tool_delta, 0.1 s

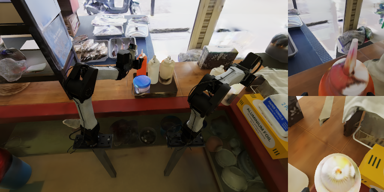R 567 552 612, 62 59 52, 64 0 -77, 64. L -31 570 806, 45 22 86, 89 -6 -45, 62. Camera 796, 1 76 65, 100 -1 0

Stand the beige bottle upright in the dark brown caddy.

R502499537500504500499 L522505457498502501501
